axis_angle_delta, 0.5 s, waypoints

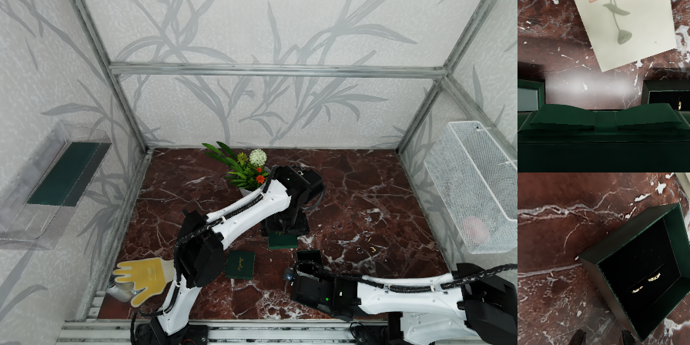R 146 -106 50, 53 3 -85, 78 -39 48, 23. L 249 -2 156, -1 1 -100, 7 -100 -1, 84. Camera -114 75 885, 63 -1 -77, 0 -100 1

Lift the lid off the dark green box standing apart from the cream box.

right position: 0.2 -0.4 1.4; rotation: 0.34 0.39 -0.86 43.4; gripper: 2.4
left position: 3.2 8.2 -0.8; rotation: -0.10 -0.70 0.71 0.6; gripper: 8.2
